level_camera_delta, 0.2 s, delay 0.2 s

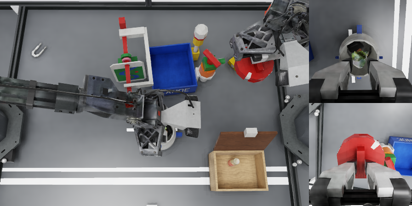R 228 587 277, 1 100 -1, -98 0 -21, 12. L 9 716 141, 24 97 0, -4 1 -100, 24. Camera 821, -1 96 29, 100 1 0

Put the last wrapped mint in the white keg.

R500500500500500500488 L496518501500500504515
